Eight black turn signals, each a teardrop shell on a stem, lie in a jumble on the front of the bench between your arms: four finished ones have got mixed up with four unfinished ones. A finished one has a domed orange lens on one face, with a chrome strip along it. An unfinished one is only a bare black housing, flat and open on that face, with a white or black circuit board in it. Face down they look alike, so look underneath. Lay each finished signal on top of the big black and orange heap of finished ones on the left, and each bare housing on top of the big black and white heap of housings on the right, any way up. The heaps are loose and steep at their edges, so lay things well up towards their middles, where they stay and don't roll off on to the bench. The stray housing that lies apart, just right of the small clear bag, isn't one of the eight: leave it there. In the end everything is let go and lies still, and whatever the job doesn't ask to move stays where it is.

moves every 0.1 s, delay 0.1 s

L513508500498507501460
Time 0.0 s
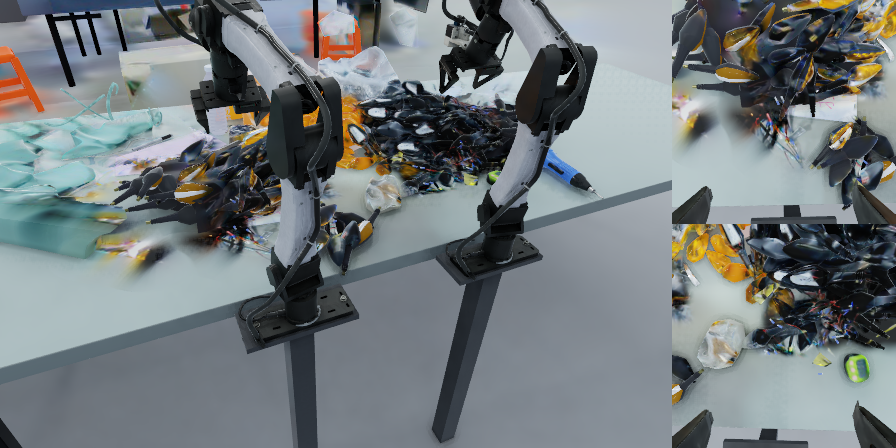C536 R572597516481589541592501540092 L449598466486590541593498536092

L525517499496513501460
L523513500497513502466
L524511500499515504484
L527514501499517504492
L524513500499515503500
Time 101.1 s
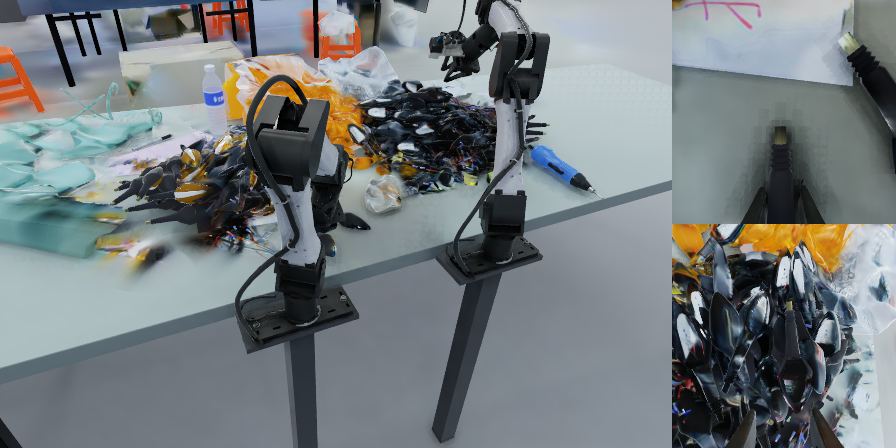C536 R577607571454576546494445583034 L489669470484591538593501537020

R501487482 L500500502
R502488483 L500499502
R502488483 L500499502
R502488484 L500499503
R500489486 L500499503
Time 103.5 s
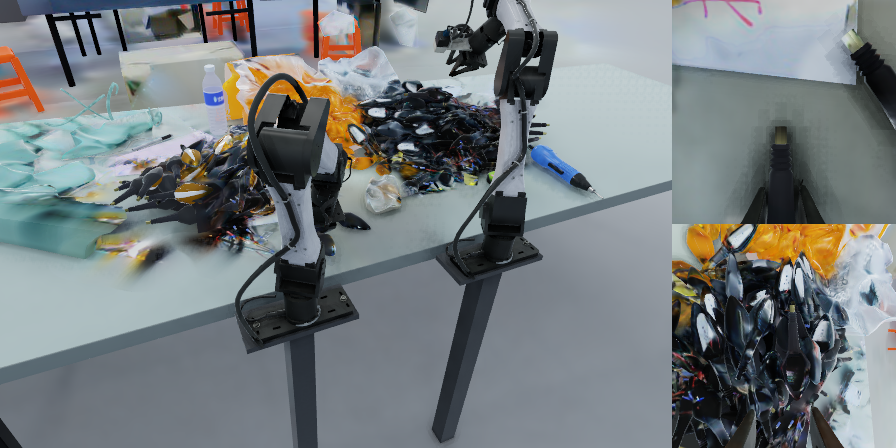C536 R579601565453574547492443582034 L488669469484592536593502537020

R500502500 L501498503
L501498503
L502499503
L501499503
L501498503
L502499503
L501499503
L501486504
L500474505
R491504491497502501509 L501459510503501499490
R482507483495503501509 L501449516506502498490
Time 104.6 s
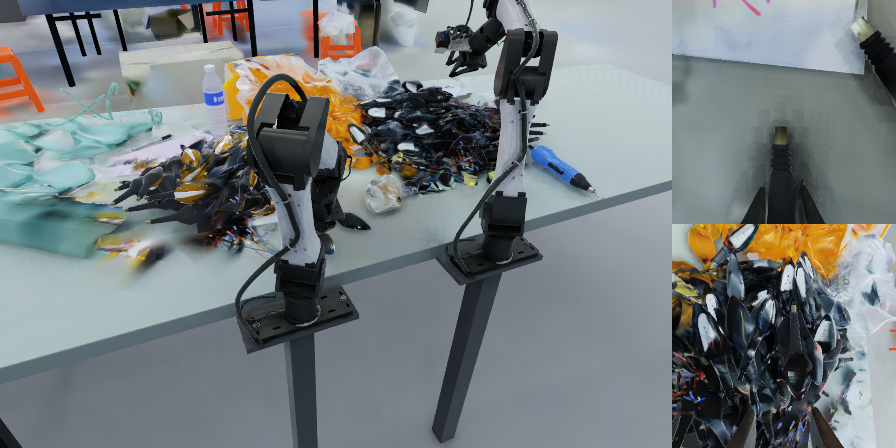C536 R578602564453575547492444582036 L488666468483594531593504536020

R477506478495505502500 L501448516507502498490
R471503475495506502500 L497452517506503499490
R470504473494508501500 L493455517506504499490
R469507473493509501500 L490455518506505499490
R478507481494509501500 L493464515505505499490
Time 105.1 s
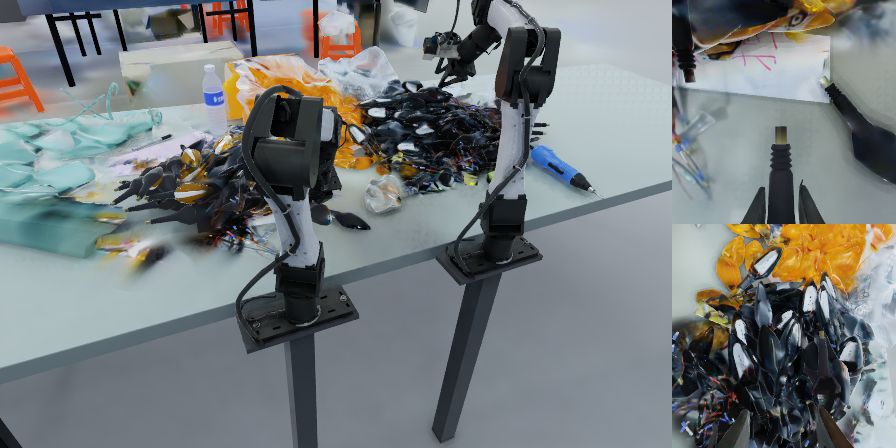C536 R568605553452577542496450586042 L486649472484593535593503536020

R479509482494510501500 L490468518505506500490
R478511480493510501500 L484471520504506500490
R472512475492510501500 L478469523504507500490
R479508482495509500500 L485477519503507500490
R480508483495510500500 L484482519502508500490
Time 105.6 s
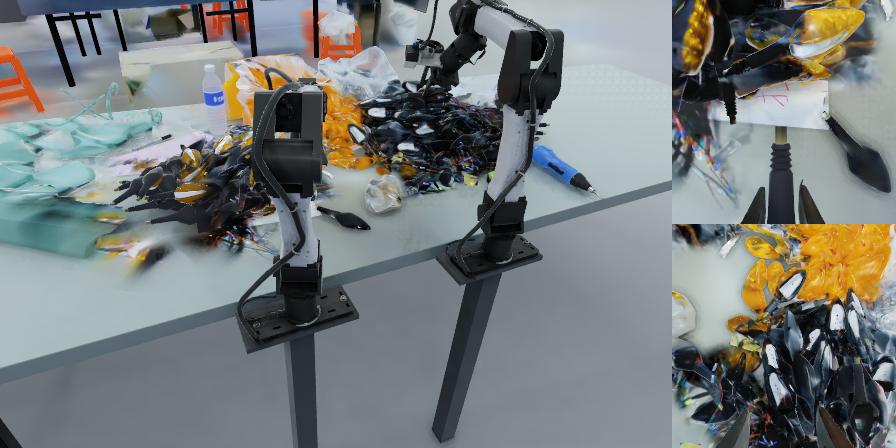C536 R557608542453580538502458591042 L478637479485591539594501533020

R478511481494510500500 L481483522502508500490
R473514476493510500500 L475482526503508500490
R480511483494510500500 L483484521503507500490
R481511483495511500500 L483486521503508500490
R478513482495511501500 L480485525503508499490
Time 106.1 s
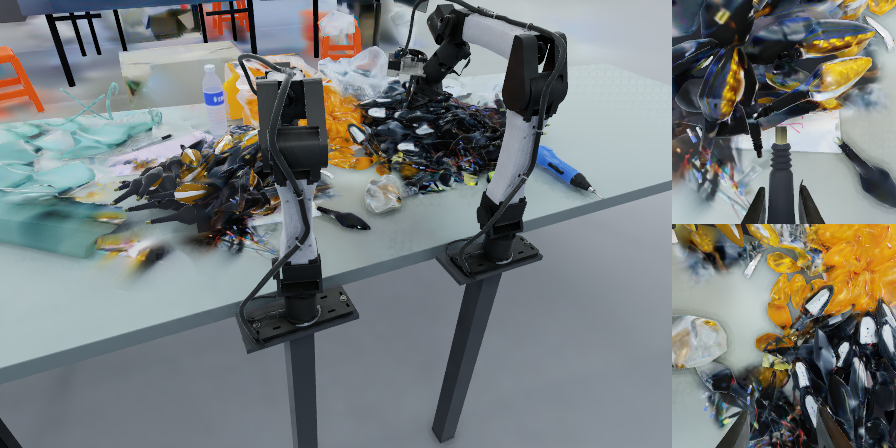C536 R547612533455582535508465593042 L468632487486590541596502529020

R473516476493511501500 L473484528503508500490
R481511483495510500500 L481487522503507500490
R481512484495511500500 L482489522503508500490
R479514483495512500500 L479489525503508500490
R474517478494512500500 L473489529504508500490
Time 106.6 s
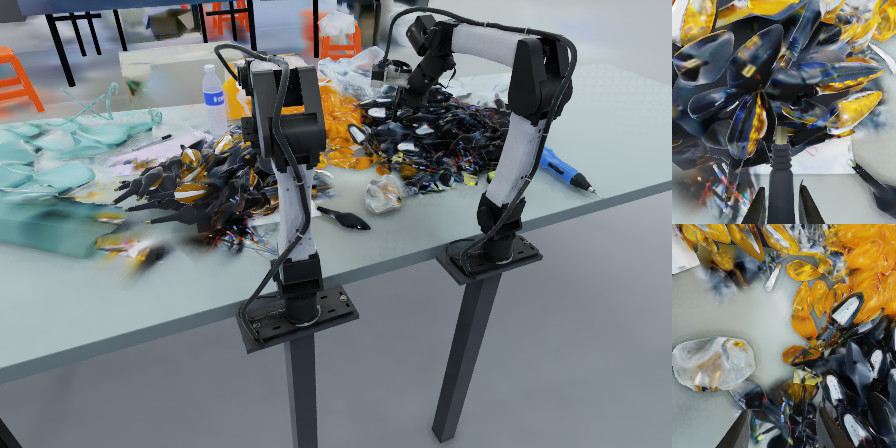C536 R537618523457584531515472595042 L458628496488589544597502524020

R481514485495511500500 L481492522503507500490
R481514485496511500500 L481493523503507500490
R479516484496512500500 L479492527504507500490
R474519478495511500500 L472492530504507500490
R482515485496511500500 L480494523503506499490
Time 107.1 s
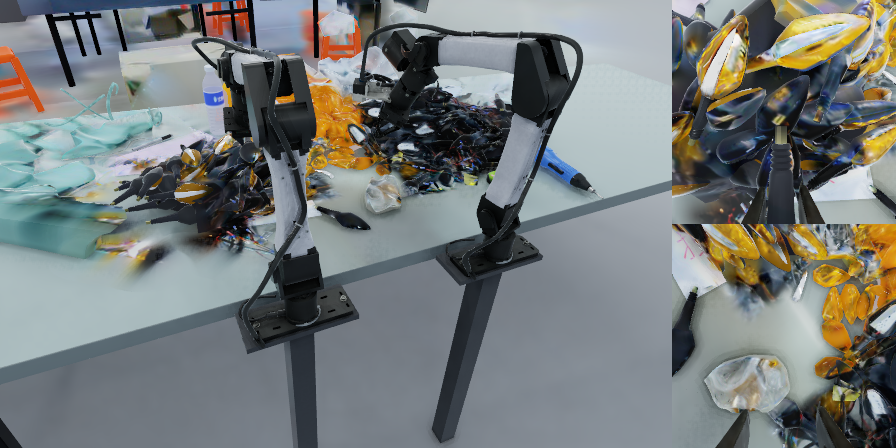C536 R526624513458587528522480596042 L447627505489588546598502519020

R482517486496512500500 L480495523504507500490
R479521485495512500500 L479495526504507500490
R474525480494512499500 L473496530504507500490
R480523486495511499500 L480498523503506500490
R481527486494511498500 L480500523504506500490
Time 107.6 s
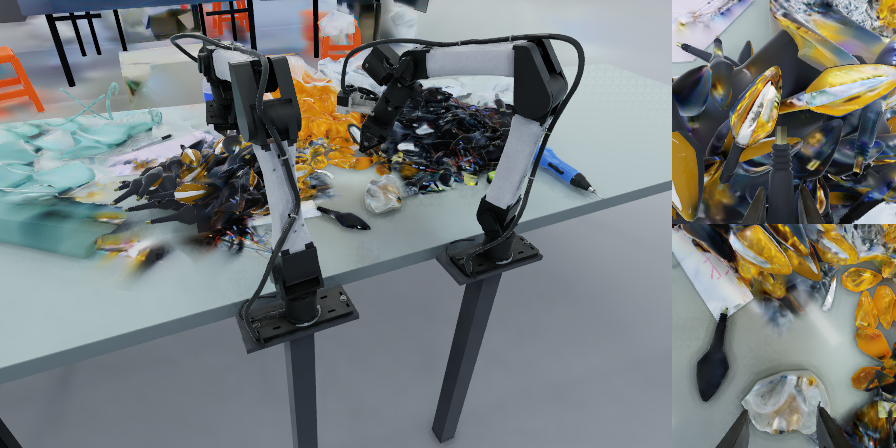C536 R517629503458588525529487595042 L436627515491587548599502515020

R480530485494512498500 L478500525504507500490
R475533481494511498500 L473501530505507500490
R481529486495510497500 L479503522503506499490
R483527488495511497500 L483507520503506499490
R483526489496511498500 L485506520504506500490
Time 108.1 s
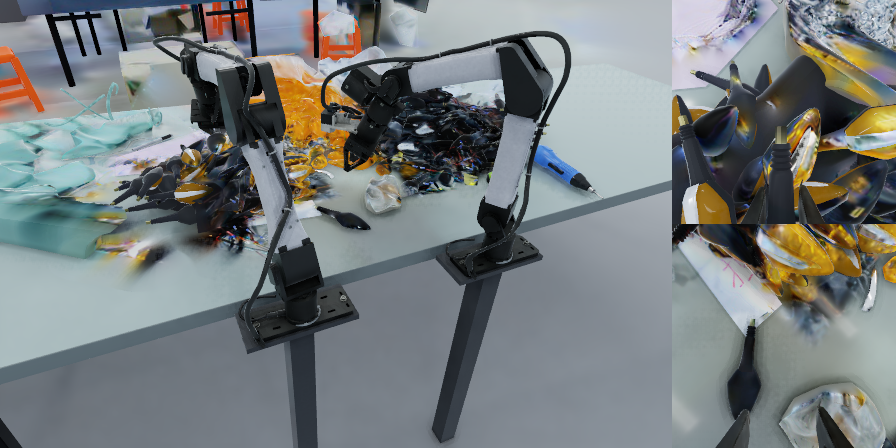C536 R508638495460590521537495593042 L425630523492586550599503511020

R483527488497510498500 L485506520504505500490
R486526489497509497500 L486506518504505500490
R489522493498508497500 L488504515504504500490
R490519495499507498500 L492503513503504499490
R492517497499506498500 L494502511503503499490
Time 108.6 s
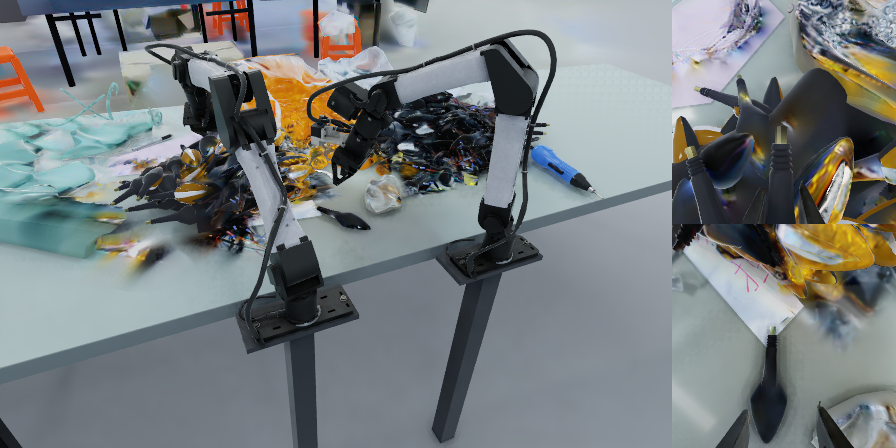C536 R502644490462591518543500590042 L419633529494585552600503507020

R493516497499505497500 L495503510503503499490
R494516497500505497500 L496504508502502499490
R492515497500504498500 L495504509502502499490
R492514498501504498500 L495503509502502499490
R494514498501504498500 L495503507
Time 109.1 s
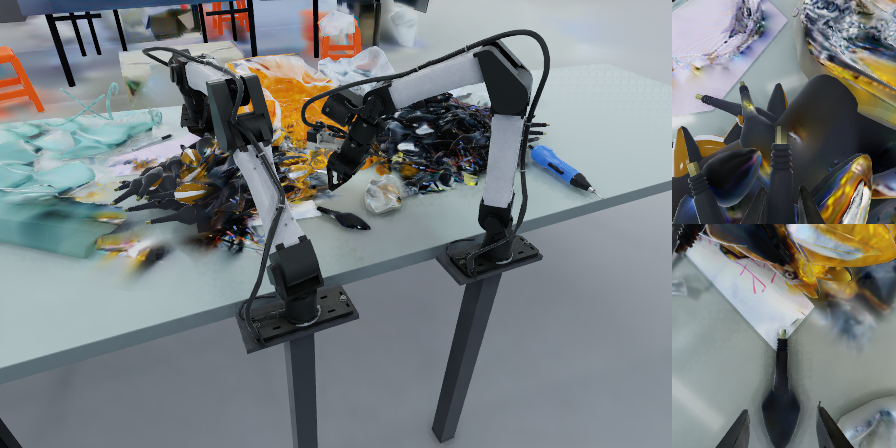C536 R500647488463591517546502589042 L417635531494585553600503506020

R495513500501503498500 L497501505
R497511501501503498500 L499500504
R498511502501502497500 L499500503
R498511502502502497500 L499500503
R498510502502502497500 L499500503
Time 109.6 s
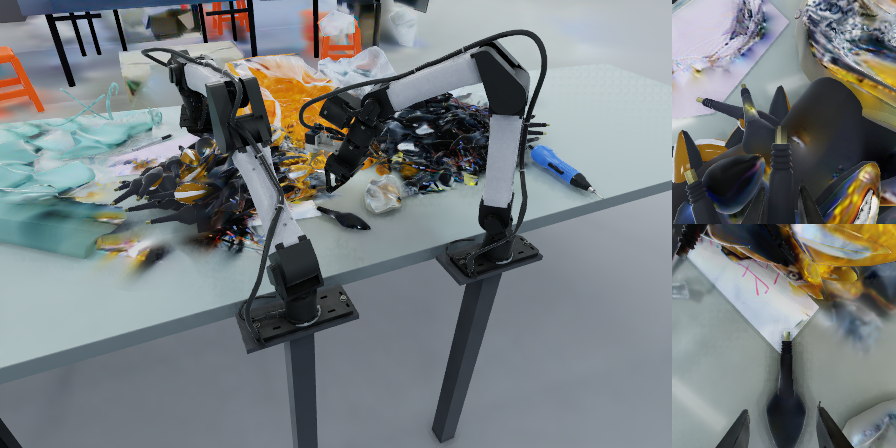C536 R499647487463591517547503588042 L417636532494585553600503506020

R498509502502502497500 L499500503
R498509502502502498500 L499500503
R498509502502502498500 L499500503
R498509502502502497500 L500500503
R498509502502502497500 L500500503
R498509502502502498500 L500500503
R498509502502502498500 L500500503
R498509502502502497500 L500500503
R498509502502502497500 L500500503
R498509502502502498500 L500501503
R498509502502502498500 L500500502
R498509502502502497500 L499500502
R498509502502501497500 L499500502
R498509502502501498500
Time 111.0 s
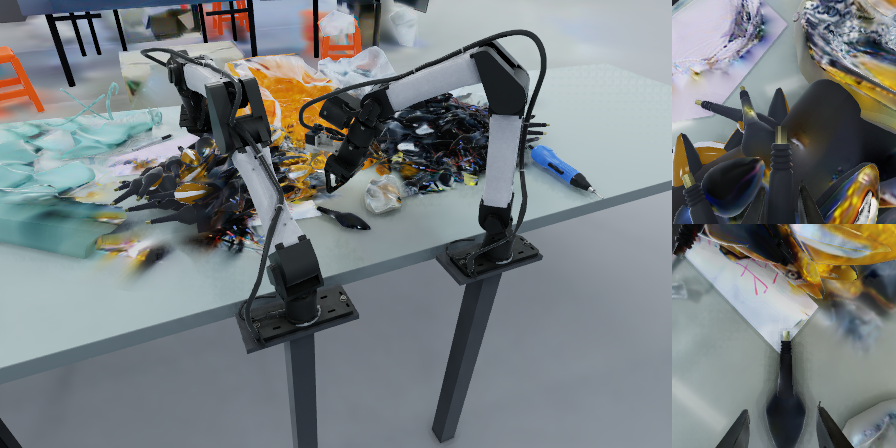C536 R499648487463591517548503588042 L416636533495584554600503505020

R498509502502501498500
R498509502502502498500
R498509502501502498500
R498509501502501497500
R498509501502501497500
R498509502502501498500
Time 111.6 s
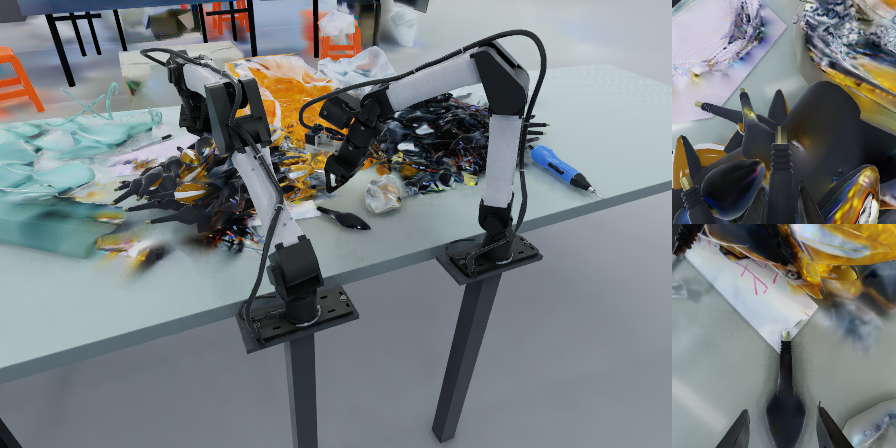C536 R499648487463591517548503588042 L416636533496584554600502505020

R498509502502501498500 L500504499
R498509502502502497500 L500507499
R498509502501502497500 L500509499
R498509502502501498500 L501513498
R498509502502501498500 L501514497
R498509502502502498500 L502514496
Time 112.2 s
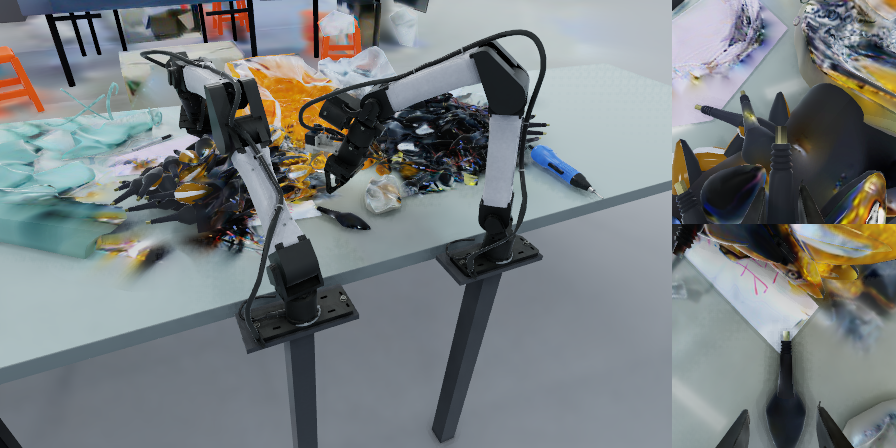C536 R499648487463591517548503588042 L416637534496583555600502504020

R498509502502502498500 L502512496
R498508502502501498500 L502511497
R498509502502501498500 L503509496
R498509502502501498500 L504510496
R498509502502502498500 L500500500500500500490
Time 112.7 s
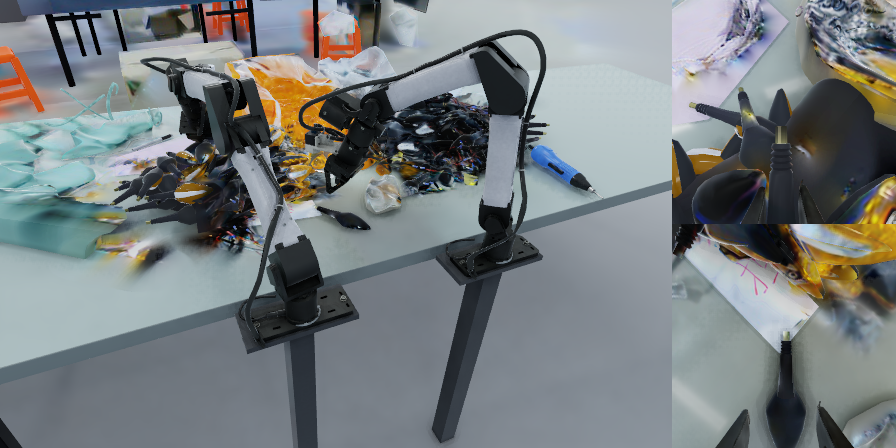C536 R499648487463591517548503588042 L415640534496583555600503504020

R498509502501502497500
R498509502502501497500
R498509502502501498500
R498508502502501498500
R498508502502502498500
R500523500501502497500 L500499501501500500515
R501538499501501497500 L500499501501500501515
